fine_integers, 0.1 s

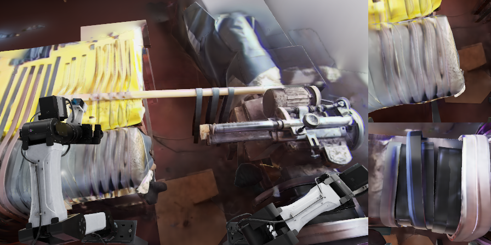R 115 -560 174, 15 -55 -83, -98 -21 -3, 62. L 277 332 314, 48 -1 -88, -1 -100 0, 95. Camera -104 -37 974, 55 3 -83, 2 -100 -2
11490,-55994,17433,20997,-17143,6798,6221,27711,33197,31369,30369,-132,7763,9460

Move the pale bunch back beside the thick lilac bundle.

10174,-54994,17367,20622,-17753,5783,6230,27713,33193,31380,30365,-132,7769,9460
